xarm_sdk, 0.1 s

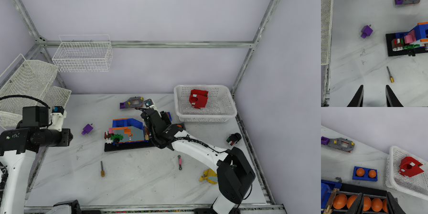R 402 -51 223, 89 -3 -45, 17 -90 40, 34. L 251 326 269, 52 0 -85, 0 -100 1, 31. Camera -120 -41 891, 65 -2 -76, -2 -100 1
right.set_servo_cartesian([401.5, -51.1, 223.2, 138.3, -52.8, 46.2])
right.set_gripper_position(304)
left.set_servo_cartesian([251.0, 325.5, 268.9, 179.6, -31.5, 0.4])
left.set_gripper_position(280)

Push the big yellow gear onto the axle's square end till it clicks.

right.set_servo_cartesian([403.7, -86.3, 223.3, 143.0, -44.9, 43.8])
right.set_gripper_position(314)
left.set_servo_cartesian([251.1, 325.6, 269.0, 179.6, -31.6, 0.4])
left.set_gripper_position(277)
